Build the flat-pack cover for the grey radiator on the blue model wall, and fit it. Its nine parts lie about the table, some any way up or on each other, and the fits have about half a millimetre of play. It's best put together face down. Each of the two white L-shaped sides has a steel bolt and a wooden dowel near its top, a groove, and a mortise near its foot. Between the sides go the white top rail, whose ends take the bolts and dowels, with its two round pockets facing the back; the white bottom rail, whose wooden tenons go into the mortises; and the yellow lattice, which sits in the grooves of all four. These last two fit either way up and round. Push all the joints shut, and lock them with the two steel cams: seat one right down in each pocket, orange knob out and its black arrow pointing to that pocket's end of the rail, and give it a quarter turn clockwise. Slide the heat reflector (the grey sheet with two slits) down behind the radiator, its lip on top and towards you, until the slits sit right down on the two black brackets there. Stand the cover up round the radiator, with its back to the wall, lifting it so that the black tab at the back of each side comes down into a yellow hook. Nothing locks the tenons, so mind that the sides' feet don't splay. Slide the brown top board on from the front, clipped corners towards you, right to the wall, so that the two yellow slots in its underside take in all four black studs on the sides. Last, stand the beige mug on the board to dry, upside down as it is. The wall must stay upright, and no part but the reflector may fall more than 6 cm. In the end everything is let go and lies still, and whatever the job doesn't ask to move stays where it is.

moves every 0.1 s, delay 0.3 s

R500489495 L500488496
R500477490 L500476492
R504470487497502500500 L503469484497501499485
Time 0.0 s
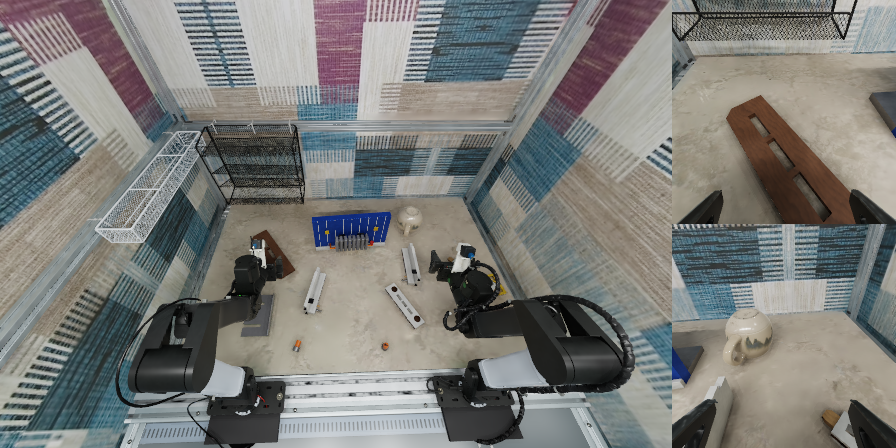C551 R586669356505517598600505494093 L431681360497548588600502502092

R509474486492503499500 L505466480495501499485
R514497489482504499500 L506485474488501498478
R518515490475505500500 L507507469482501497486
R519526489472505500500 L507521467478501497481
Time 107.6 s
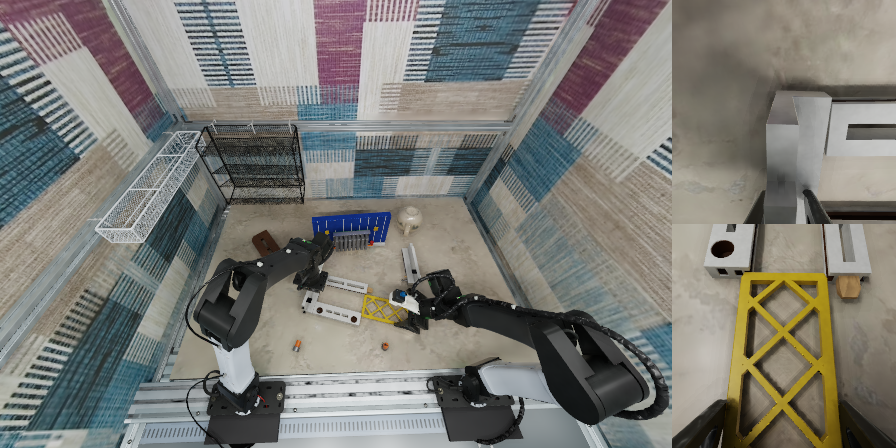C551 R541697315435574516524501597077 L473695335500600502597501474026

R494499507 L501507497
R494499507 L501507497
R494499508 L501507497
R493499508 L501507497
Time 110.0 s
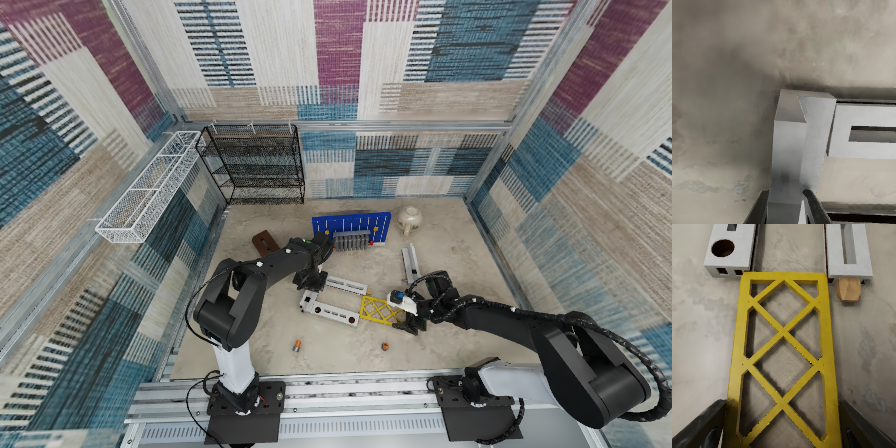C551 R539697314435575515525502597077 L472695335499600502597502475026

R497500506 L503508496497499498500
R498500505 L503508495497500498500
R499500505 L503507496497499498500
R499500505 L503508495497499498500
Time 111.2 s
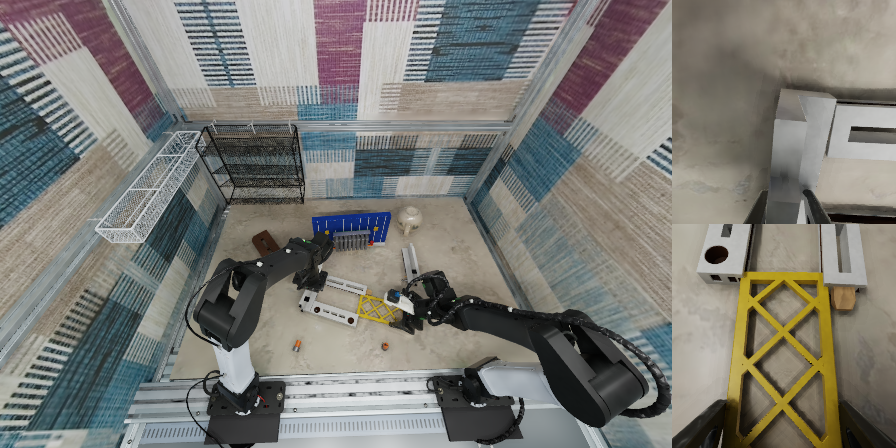C551 R537697315436575517526501596077 L472695335498600503597502475026

R499500502 L503508495497499498500
R498500503 L503508495497499498500
R498499503 L503507495497500498500
R498499504 L503508496497500498500
R498499504 L503508495497499498500
R497499504 L503508495497499498500
R497499504501500500490 L503508495497499498500
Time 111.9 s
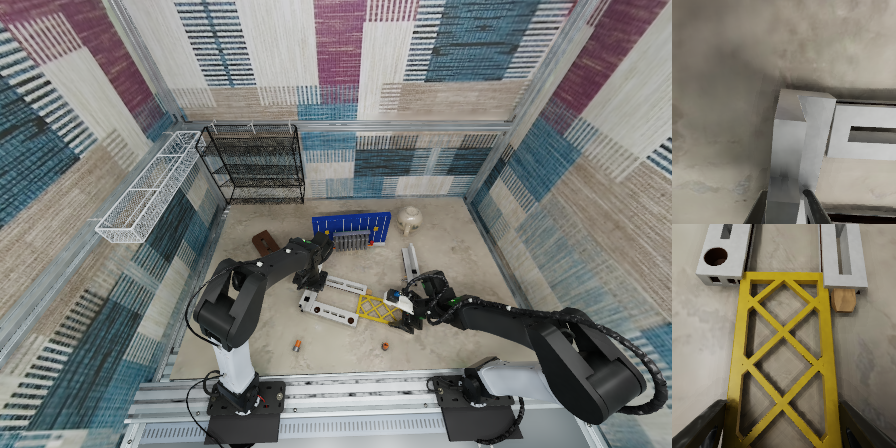C551 R537697316435574517526501597077 L472695335499600503597502475026

R497499505 L503508496497499498500
R497499505 L503508495497500498500
R497499505 L503507496497500498500
R497499505500500499490 L503507495497499498500
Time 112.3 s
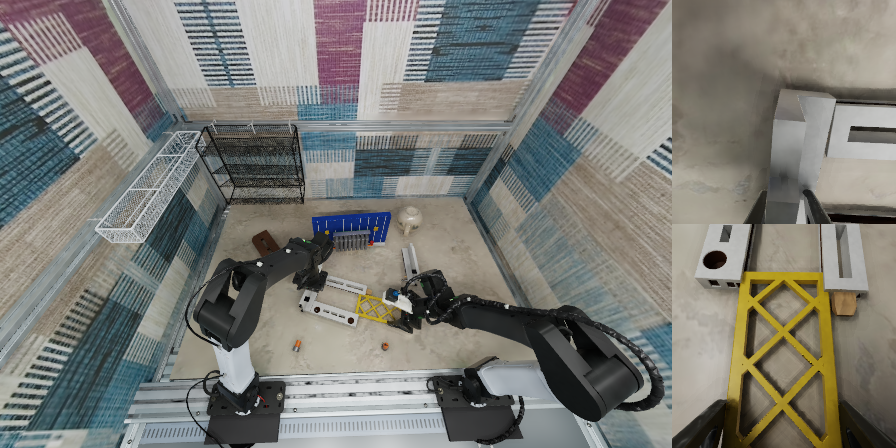C551 R536697316435574516526501597077 L472695335499600503597502475026

R496499505 L503507495497499499500
R496499505 L503508495497499499500
R496499504 L503508495497500499500
R497499504 L503507495497500499500
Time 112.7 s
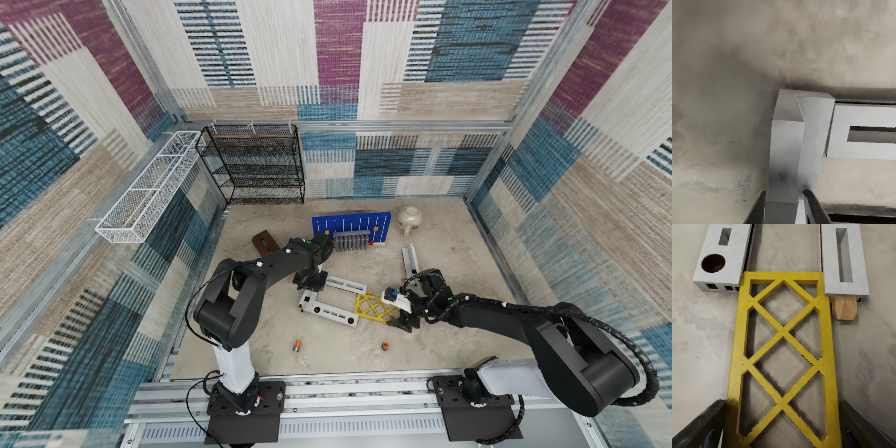C551 R535697317435574516525501597077 L472695335499600503597502475026

R497499504 L503507495497500499500
R497499504501500499490 L502507496
R496499504 L503507495497499499500
R496499505 L503507495
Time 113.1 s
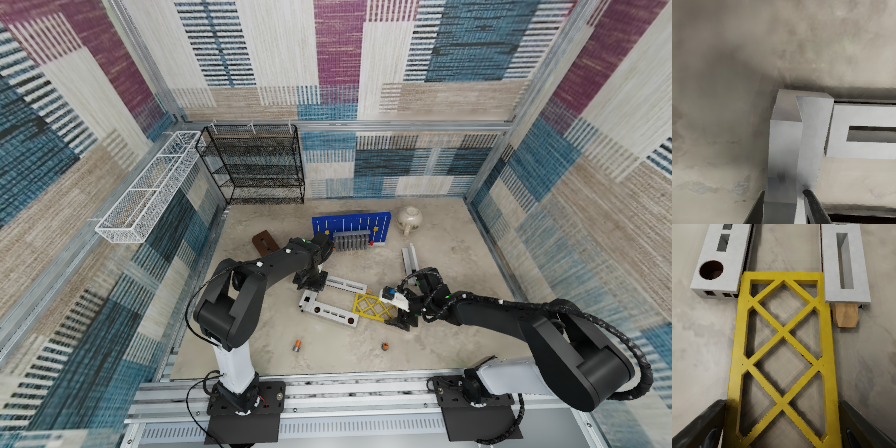C551 R534697317435574515525502597077 L472695335499600503597502475026

R496499505 L503507495
R496499505 L502507495
R496499504 L502507495
R496499504 L502508495
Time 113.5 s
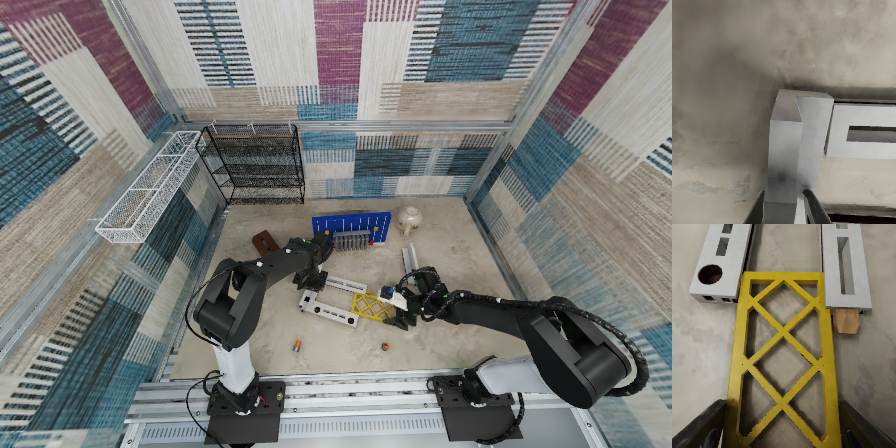C551 R533697318435574515524502597077 L472695335499600503597502475026

R496499505 L503507495
R495499505 L502507495
R495499505502500499490 L502507495
R495499505 L502507495
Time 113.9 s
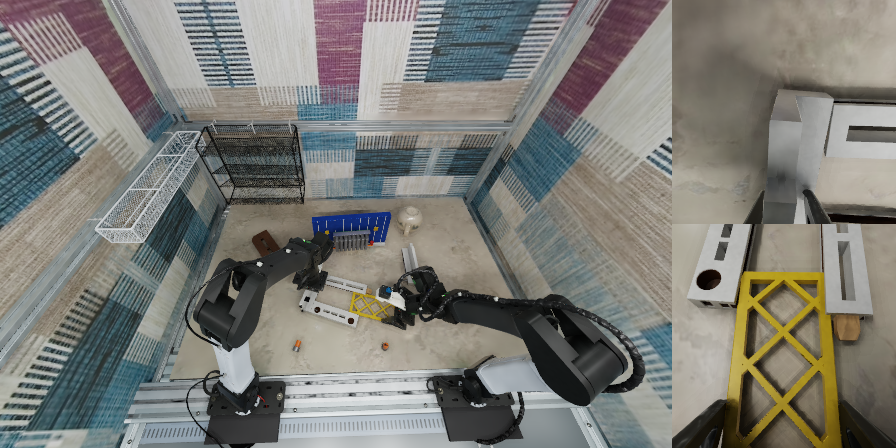C551 R531697318435574515524502597077 L472695335499600503597502475026

R496499505 L502508495
R495499504 L502507495
R495499504 L502507495
R495499504 L502507495
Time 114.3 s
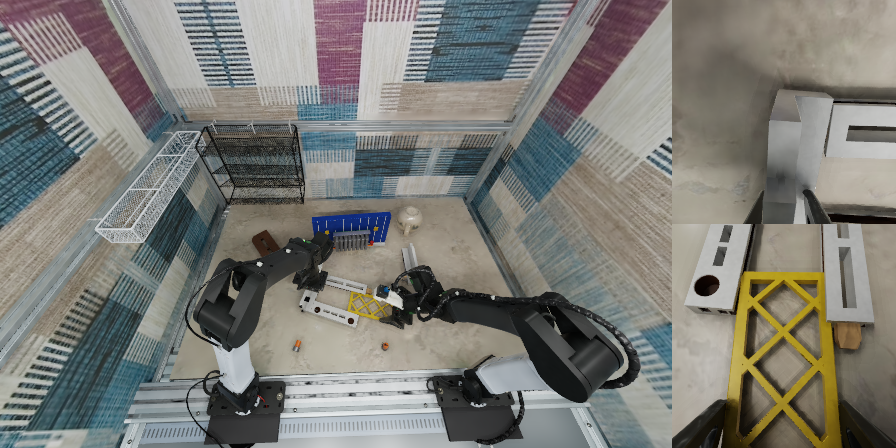C551 R530697319435574515524502597077 L472695335499600503597502475026

R495499504 L502507495
R495499504 L502507495
R495499504 L502507495
R495499504 L502507495
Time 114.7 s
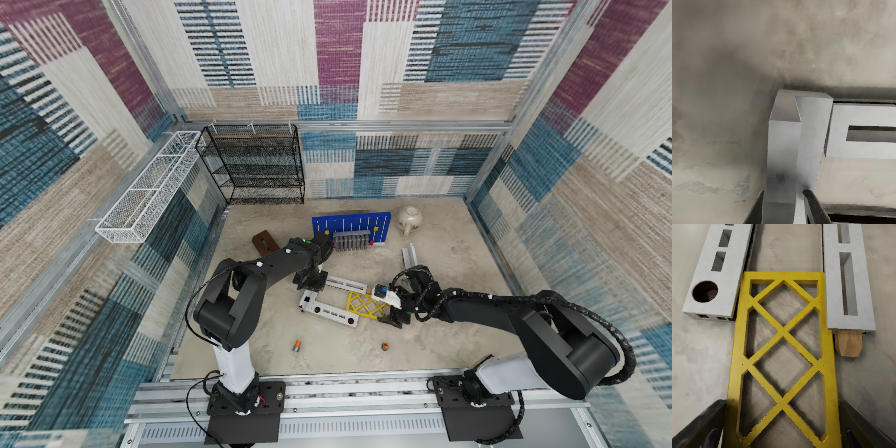C551 R528697319435574515524501597077 L472695335499600503597502475026

R495499504 L502507495
R495499504 L502507496
R495499504 L502508495
R495499504 L502507495
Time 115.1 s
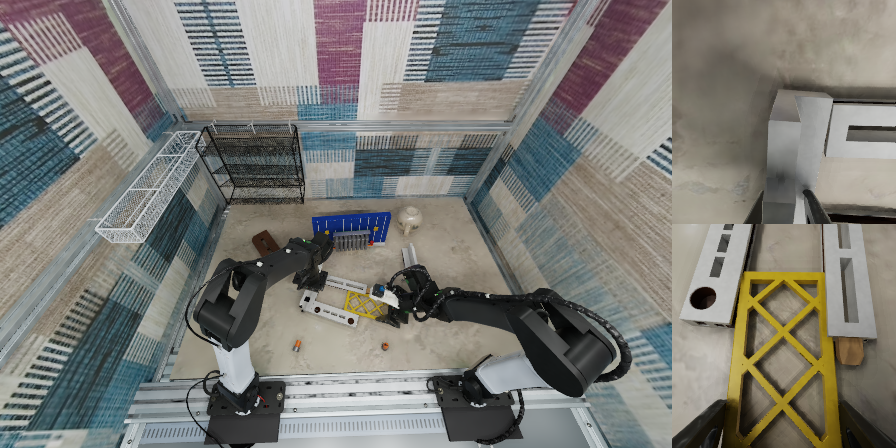C551 R527697319435574515524501597077 L472695335499600503597502475026

R495499504 L502507495
R495499504 L502507495
R495499504 L502507495
R494499504 L502507495
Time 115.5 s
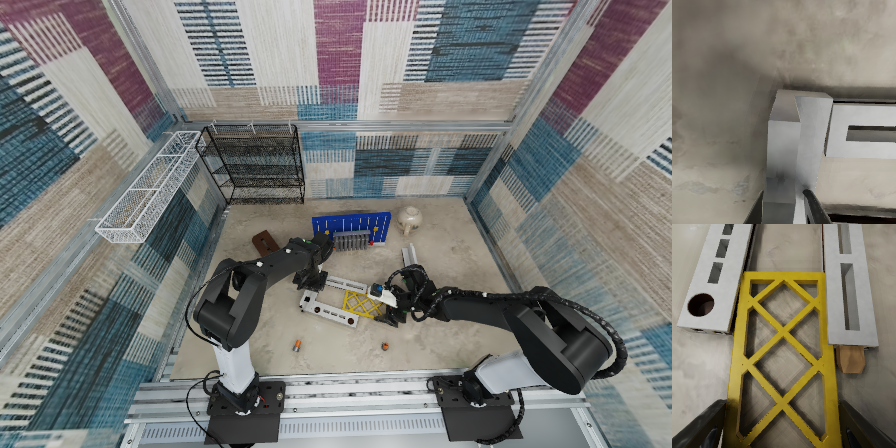C551 R525697320435575515524501597077 L472695335499600503597502475026

R494499504 L502507495
R494499504 L502508495
R495499504 L502507495
R497499504 L502507495
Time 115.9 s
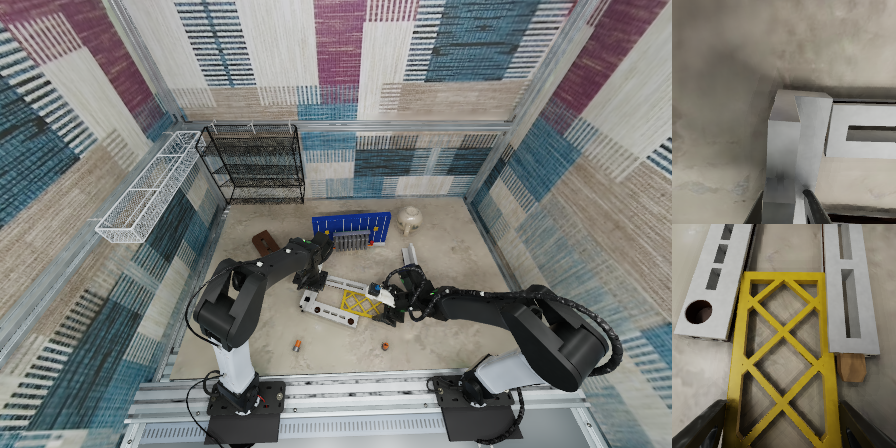C551 R524697320435575515524501597077 L472695335499600503597502475026

R498499503 L502507495
R499499503 L502507495
R499499503 L502507495
R499499503 L502508495
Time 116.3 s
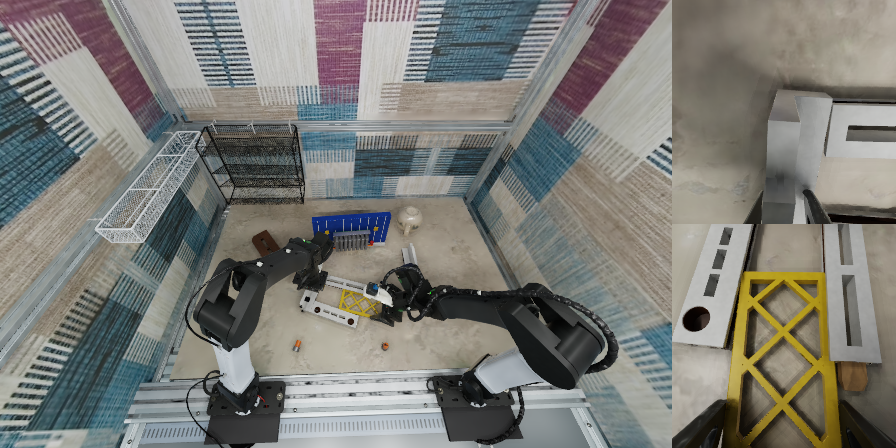C551 R523697321435575515524501597077 L472695335499600503597502475026

R499499503 L502507495
R500499503 L502507495
R500499502 L502507495
R500499502 L502508495
L502507495
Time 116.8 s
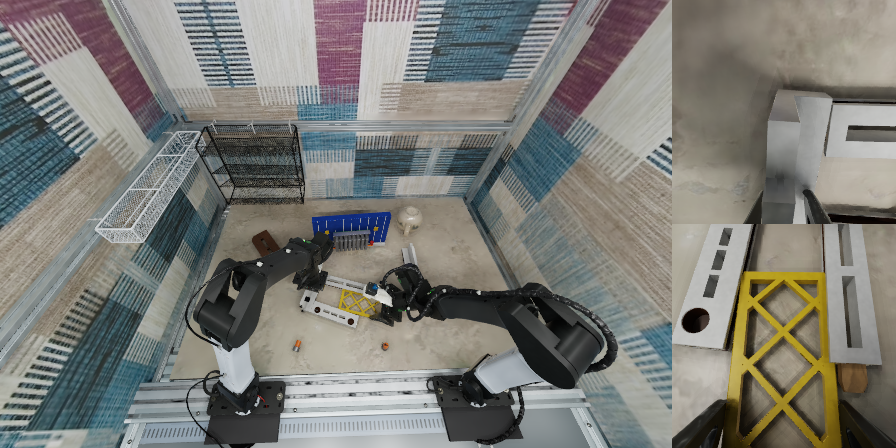C551 R522697321435575515524501597077 L472695335499600503597502475026

L502507495
L502507495
L502507495
L501493497499500500505
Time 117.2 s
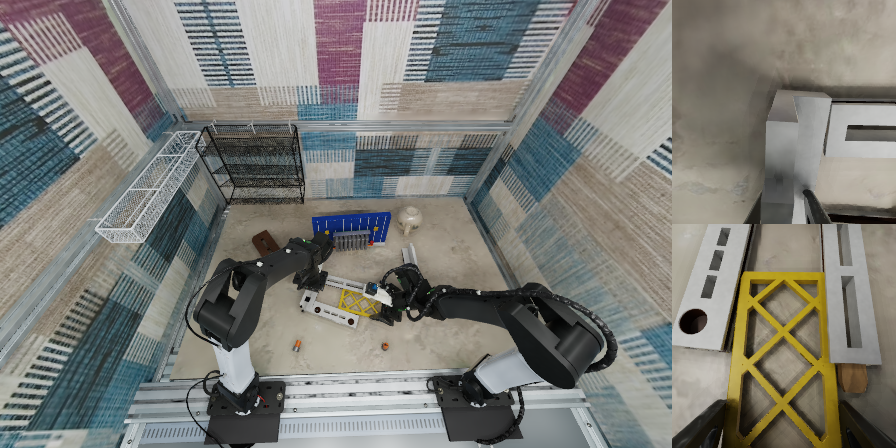C551 R522697321436575516524500597077 L472695335499600503597501475026

L499479499500500500505
L500466499500500500507
L501454500
L504448501501504498496
L507447499500509497495
L510460498499515496493
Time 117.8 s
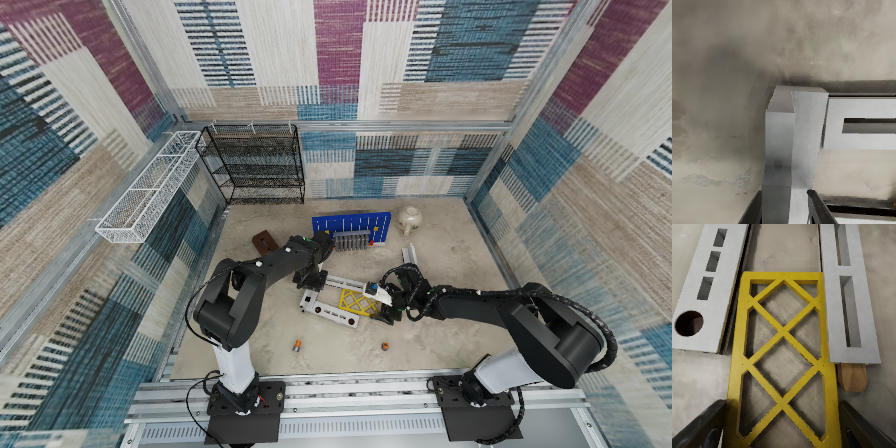C551 R522697322436575517525499597077 L472693335499600501597502475032

L512472497498520495500
L515482497498524494491
L518486499498527493493
L520490502499529493491
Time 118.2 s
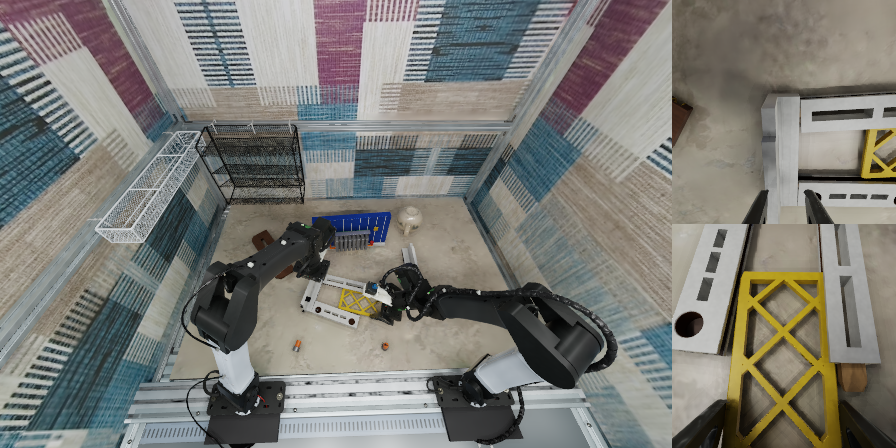C551 R522697322436575517525499597077 L475681338502600503594499467026

L522494503499530492494
L520496502500529492492
L520497502500528492495
L522497504501529491495
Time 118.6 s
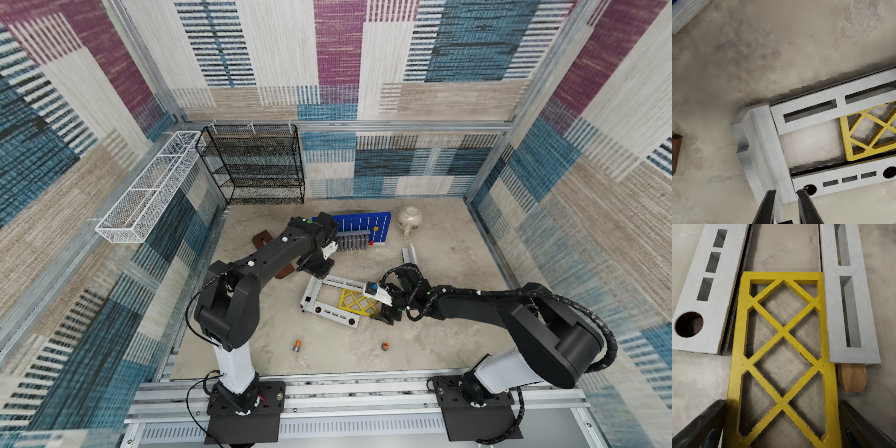C551 R522697322436575517525499597077 L480678339508600500583493445016

L525499507502531490500
L525499506503530490500
L523499506504528490500
L525498507505528489494
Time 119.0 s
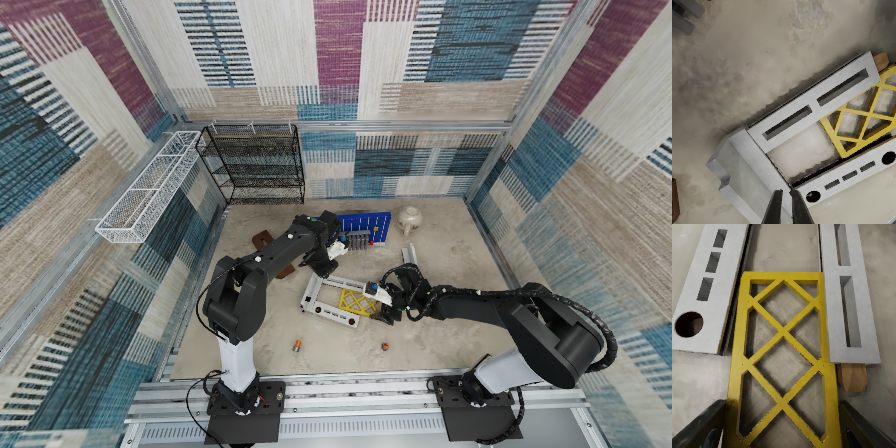C551 R522697322436575517525500597077 L486680340515599496562487423005

L527497510506529487494
L528498511506529487500
L527499510506529487500
L527501509507528487500
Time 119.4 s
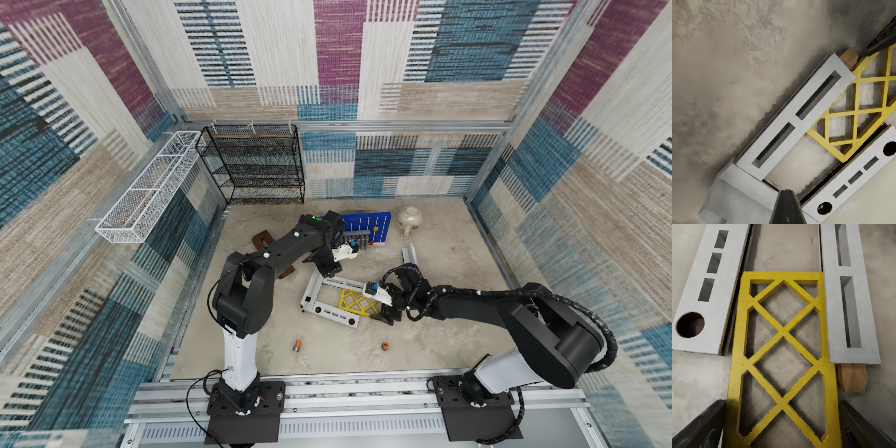C551 R522697321436575516524500597077 L490682341520598493542485410000

L527502508507528487500
L529505509508530485500
L531507511509532484500
L532508511510532483500
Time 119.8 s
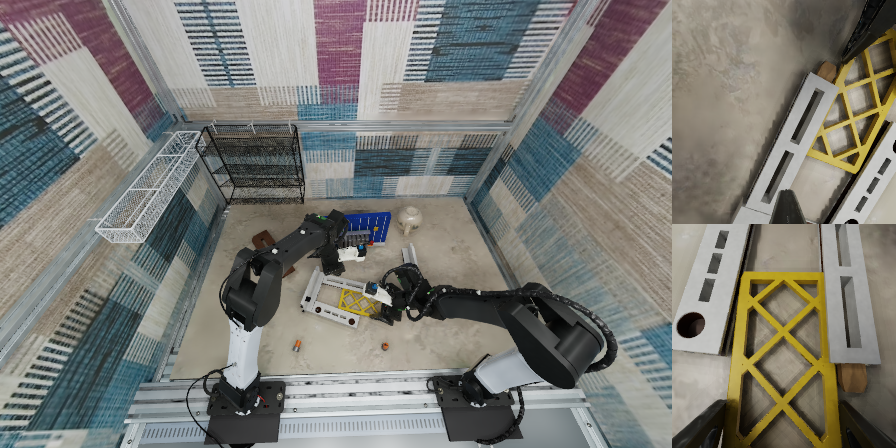C551 R522697321436575516524500597077 L496685343527596490516485402000

L532508511511533483500
L526501508509524486500
L519495506507515489500
L514490504504508492500
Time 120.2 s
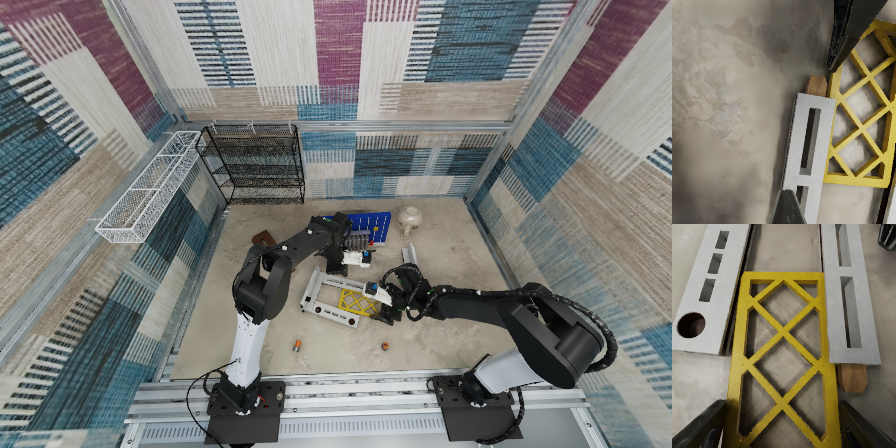C551 R522697321436575516524500597077 L502691345534593487486491401000

L511489503503505493500
L510490502502503494500
L509490502501502495500
L507491502501501496500
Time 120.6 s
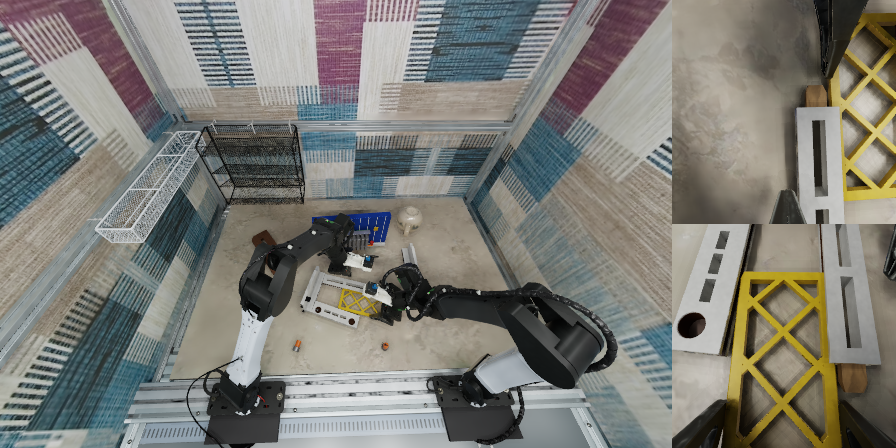C551 R522697321436575516524500597077 L506693347538592486471497404000

L506493501501501497500
L502496499
L501498499
hold
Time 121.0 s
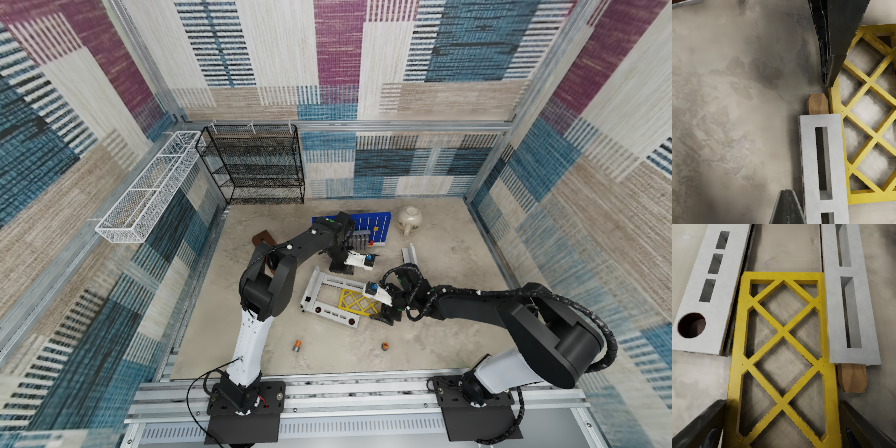C551 R522697321436575516524500597077 L508691347541590486469500405000

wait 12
L499505501
L500512501
L498517502
L497519503
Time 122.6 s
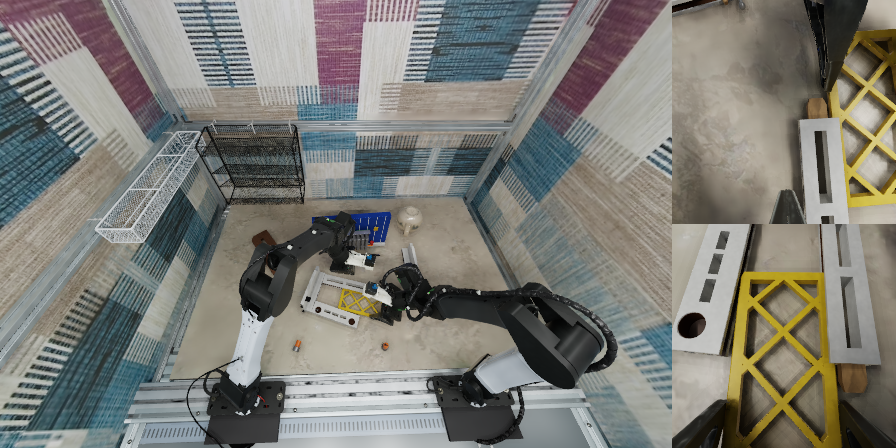C551 R522697321436575516524500597077 L508691347542590486468500405000

L497520502
L496521501
L497519496
L498515493
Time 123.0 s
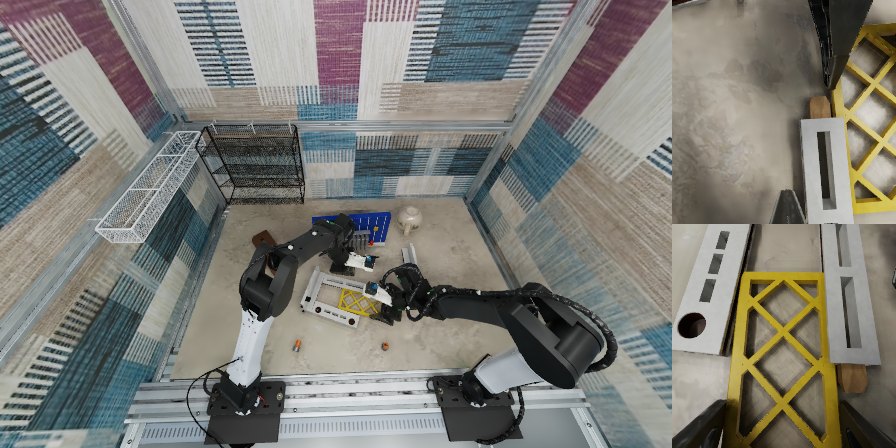C551 R522697321436575516524500597077 L508693347542590487468501405000

L497511493
L497507494
L498502495
L498499495
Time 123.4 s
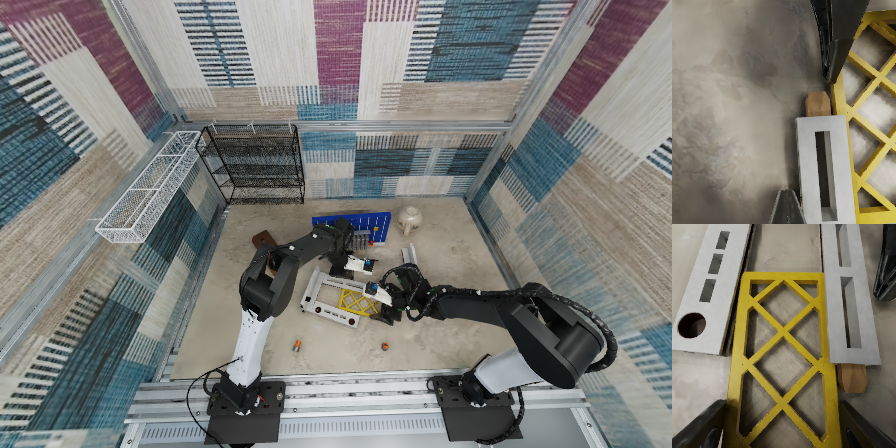C551 R522697321436575516524500597077 L507697346542590486468500405000

L498499494
L497500493
L497501493
L497501494
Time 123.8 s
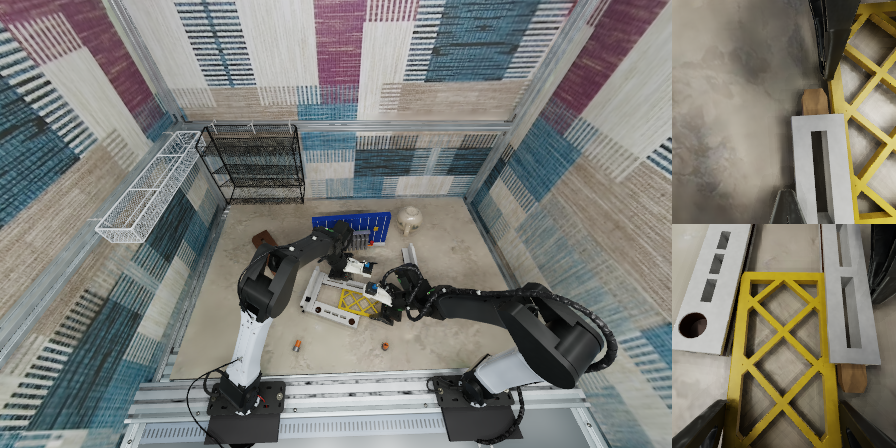C551 R522697321436575516524500597077 L507698345542590487468501405000

L497501493497499502500
L497501493497499502500
L497499498497499502500
L498497503498499502500
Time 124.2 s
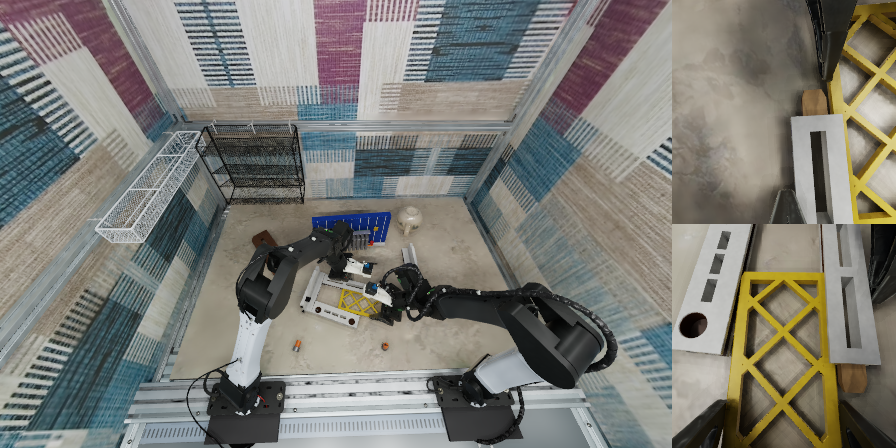C551 R522697321435575516524500597077 L507698345543589488468503405000

L498487504
L498479504
L498474503
L497471502
L497476502
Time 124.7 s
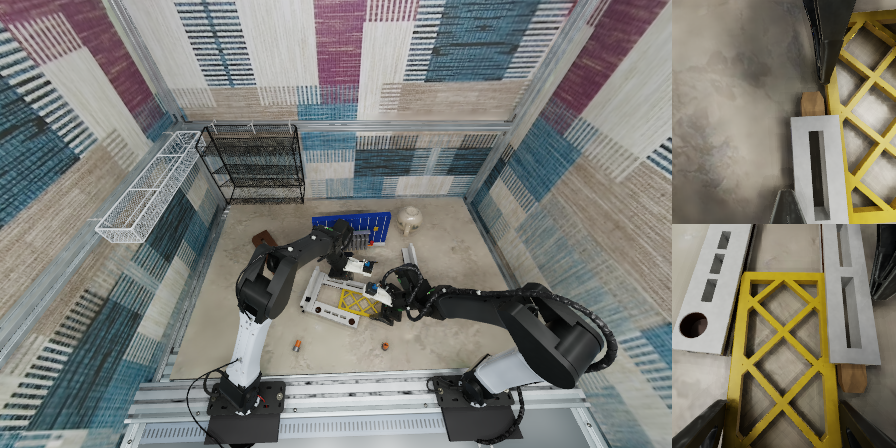C551 R522697321435575516524500597077 L507695345543590487469501405000

L498483502
L497491502
L498496502
L498496504
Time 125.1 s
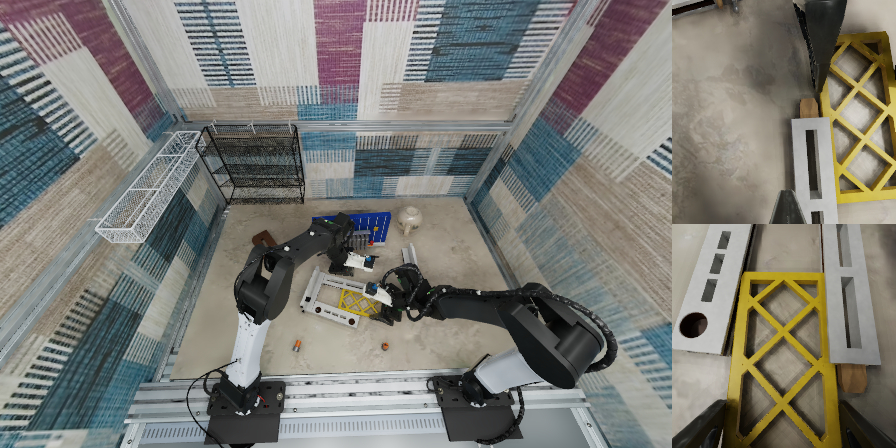C551 R522697321435575516524500597077 L507689345542590486469500405000

L499496504
L499497505
L499498504
L499499503
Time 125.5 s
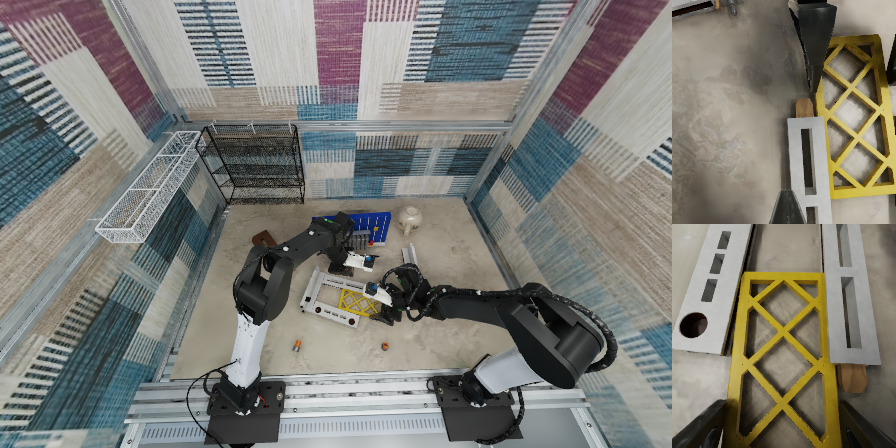C551 R522697321435575516524500597077 L507688344542590486469499405000

hold
hold
hold
hold
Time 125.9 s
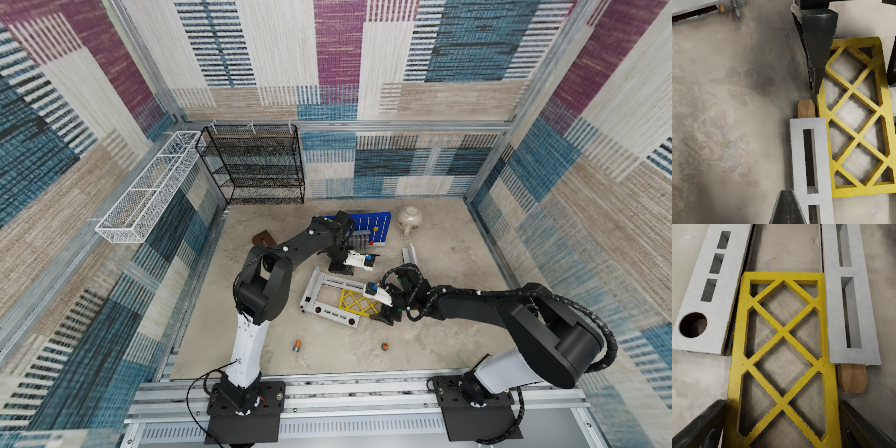C551 R522697321436575516524500597077 L507687345542590486469500405000

hold
L500489493
L500477485
L499463477
L497456470
L496464468
L493477470496499502500
L491490471495499503500
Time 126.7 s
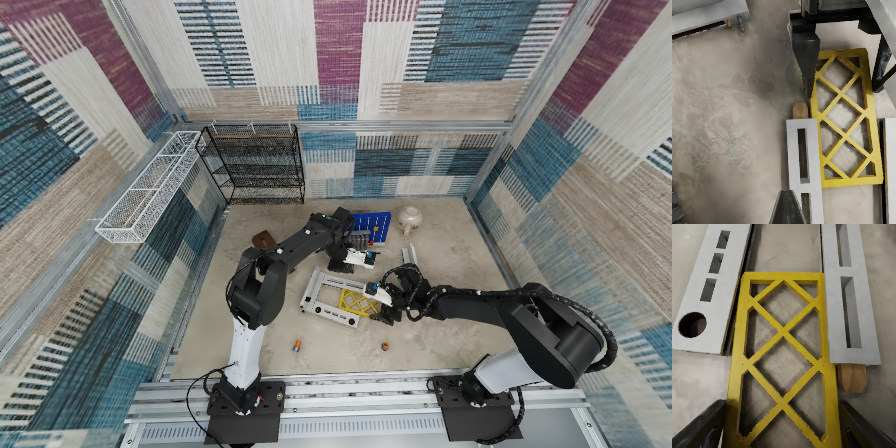C551 R522697321436575516524500597077 L507679343543590489469503405000

L491496469495499503500
L491500467496499502500
L491500467497499501500
L492503470
